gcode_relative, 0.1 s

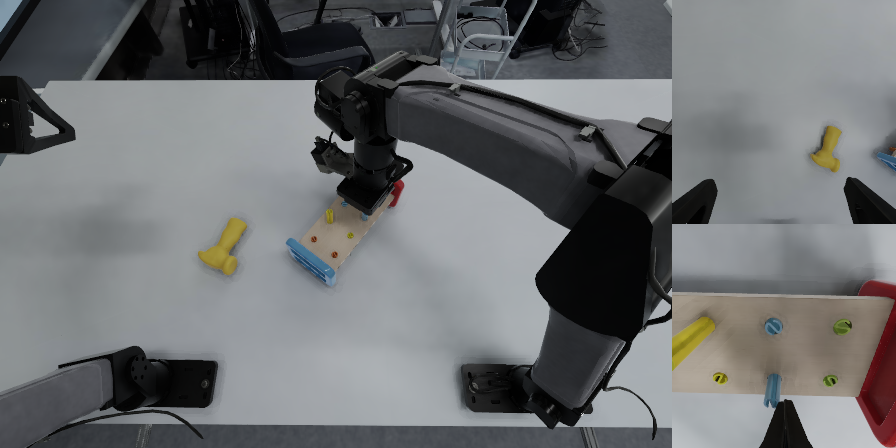R 303 -51 94, -4 -3 -100, 81 -59 -1, 0. L 273 357 318, 48 1 -88, 2 -100 1, 92. Camera 60 2 563, 40 1 -92, 1 -100 -1

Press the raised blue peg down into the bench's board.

T1 G91 G1 X-2.4 Y0.7 Z-1.1 A-0.2 B0.1 C-0.1 S0.0
